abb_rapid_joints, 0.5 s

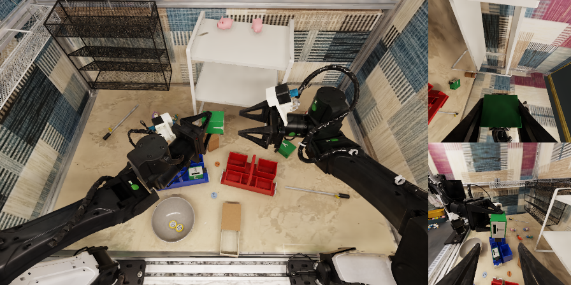R joints 13 84 53 26 -72 0, 320 -70 305, 9 100 -3, 99 -10 -8, 62. L joints -46 73 44 27 -11 -95, 324 22 301, 82 -57 -6, 10 4 99, 46. Camera -2 0 744, 52 1 -86, 0 -100 -1
T_ROB_R: MoveAbsJ [12.8,84.3,53.4,26.5,-72.1,-0.3], vmax, fine, tool0;
T_ROB_R: g_MoveTo 62.0;
T_ROB_L: MoveAbsJ [-45.9,73.3,44.2,26.7,-10.8,-94.8], vmax, fine, tool0;
T_ROB_L: g_MoveTo 45.9;

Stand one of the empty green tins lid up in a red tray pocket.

T_ROB_R: MoveAbsJ [13.0,84.4,52.3,28.2,-73.0,0.9], vmax, fine, tool0;
T_ROB_R: g_MoveTo 62.4;
T_ROB_L: MoveAbsJ [-46.0,73.8,44.1,26.7,-10.9,-94.4], vmax, fine, tool0;
T_ROB_L: g_MoveTo 34.6;
